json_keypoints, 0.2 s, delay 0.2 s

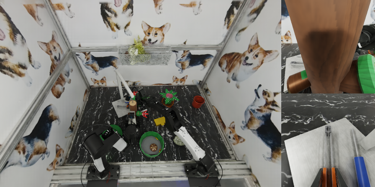R 481 171 31, 7 82 -56, 100 -5 6, 20. L 333 115 134, 99 -7 -7, -7 -100 1, 50. Camera -129 70 893, 66 -1 -75, -2 -100 -1
{"right": {"points": [472.3, 71.9, 98.0, 460.9, 171.7, 29.4, 500.9, 169.8, 31.7]}, "left": {"points": [213.9, 123.6, 142.9, 330.8, 80.1, 134.5, 335.8, 150.0, 134.0]}}

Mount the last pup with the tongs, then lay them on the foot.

{"right": {"points": [472.3, 72.7, 94.0, 463.2, 172.0, 24.8, 499.6, 170.1, 27.0]}, "left": {"points": [213.8, 123.7, 142.9, 331.1, 85.9, 134.4, 335.3, 144.5, 134.1]}}
